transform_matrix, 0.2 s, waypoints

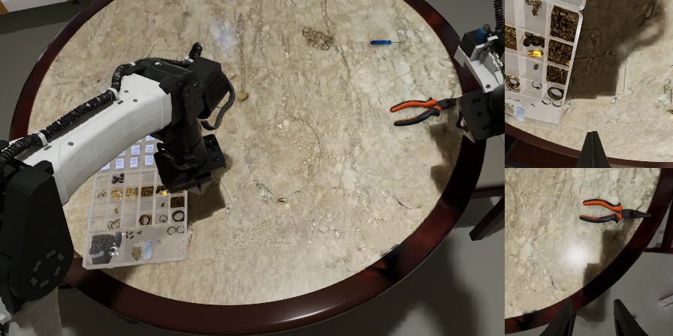R 420 -287 168, 39 14 -91, 34 -94 0, 40. L 345 149 86, -7 1 -100, 40 -91 -4, 0. Camera 10 -17 727, 50 10 -86, 5 -99 -9
right matrix: 0.856 0.340 0.388 0.420 0.312 -0.940 0.137 -0.287 0.412 0.004 -0.911 0.168; gripper: 0.040
left matrix: 0.912 0.405 -0.072 0.345 0.407 -0.913 0.013 0.149 -0.060 -0.041 -0.997 0.086; gripper: 0.000

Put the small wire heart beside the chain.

right matrix: 0.856 0.341 0.388 0.420 0.312 -0.940 0.137 -0.287 0.412 0.004 -0.911 0.168
left matrix: 0.972 0.232 -0.025 0.337 0.232 -0.973 0.001 0.187 -0.024 -0.007 -1.000 0.088
